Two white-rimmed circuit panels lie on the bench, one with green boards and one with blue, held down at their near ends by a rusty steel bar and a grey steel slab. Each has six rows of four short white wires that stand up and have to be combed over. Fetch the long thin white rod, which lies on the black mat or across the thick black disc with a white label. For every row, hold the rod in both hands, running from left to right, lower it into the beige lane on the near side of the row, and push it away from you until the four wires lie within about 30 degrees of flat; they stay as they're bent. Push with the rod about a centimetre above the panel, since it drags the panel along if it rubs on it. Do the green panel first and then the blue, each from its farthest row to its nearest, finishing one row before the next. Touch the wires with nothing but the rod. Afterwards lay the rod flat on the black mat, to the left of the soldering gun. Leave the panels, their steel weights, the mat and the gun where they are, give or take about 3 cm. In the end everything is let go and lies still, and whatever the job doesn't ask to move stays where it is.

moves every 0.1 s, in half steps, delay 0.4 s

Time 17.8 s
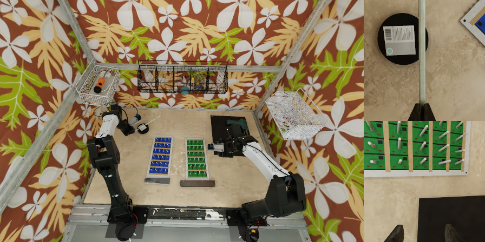C552 R555700354465589529499468595045 L420709390524594523566502424005

L577452507528526509496
L575460503526524509496
L577466500524524508496
L578466498524524508496
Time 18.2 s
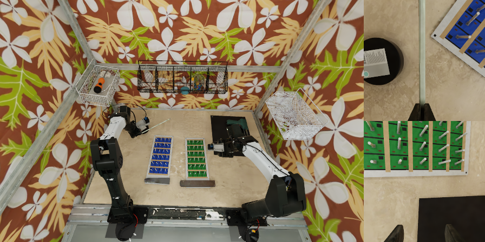C552 R555700354465589529499468595045 L433708387525594524555507417005

L580464499525524506496
L577462500525524506496
L578460498525524506496
L580462499525524506496
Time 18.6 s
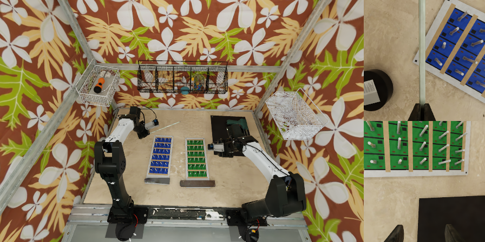C552 R555700354465589529499468595045 L449706385526593526541514410005

L578462498524524505496
L577474500521524505496
L576488501519522504496
L576498504518522506496
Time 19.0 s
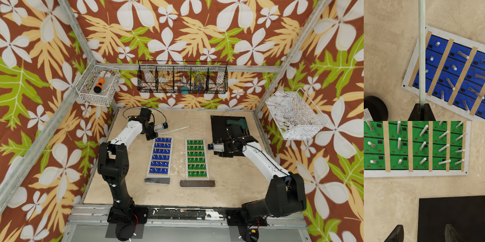C552 R555700354465589529499468595045 L463706383528592528528520406005

L554502508514516505496
L555510506514516505496
L555516506514516505496
L557516507514516505496
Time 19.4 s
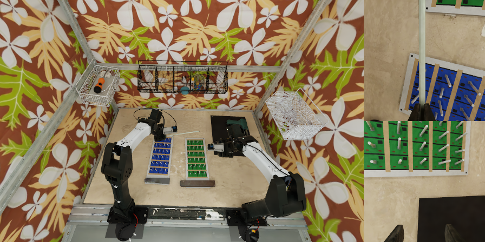C552 R555700354465589529499468595045 L475705381530591529516525404005

L551512505512514504496
L539512504509508502496
L530508507507504500496
L525506506506500499496
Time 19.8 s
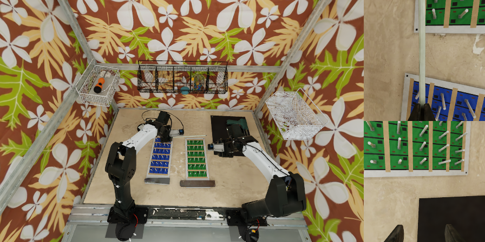C552 R555700354465589529499468595045 L485707380531591529507528404005

L522508507
L522506504504498498496
L521504505
L518504506502498497496
